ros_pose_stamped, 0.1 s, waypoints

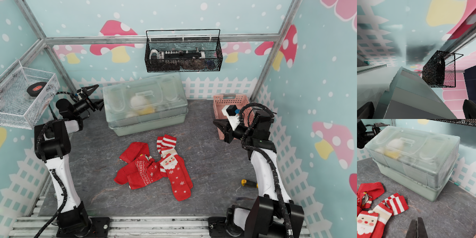R 341 -239 278, 62 74 -25, 77 -64 2, 0. L 591 330 207, 68 -72 13, -4 15 99, 94. Camera -120 -78 881, 62 0 -78, 0 -100 0
right_pose: {position: {x: 0.3410, y: -0.2385, z: 0.2777}, orientation: {x: -0.711, y: -0.342, z: -0.559, w: 0.254}}
right_gripper: {position: 0.0000}
left_pose: {position: {x: 0.5911, y: 0.3303, z: 0.2070}, orientation: {x: 0.603, y: 0.264, z: 0.252, w: 0.709}}
left_gripper: {position: 0.0942}

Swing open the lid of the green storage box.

right_pose: {position: {x: 0.3029, y: -0.2624, z: 0.2757}, orientation: {x: -0.747, y: -0.321, z: -0.534, w: 0.233}}
left_pose: {position: {x: 0.5509, y: 0.3004, z: 0.2770}, orientation: {x: 0.630, y: 0.139, z: 0.307, w: 0.700}}
left_gripper: {position: 0.0939}
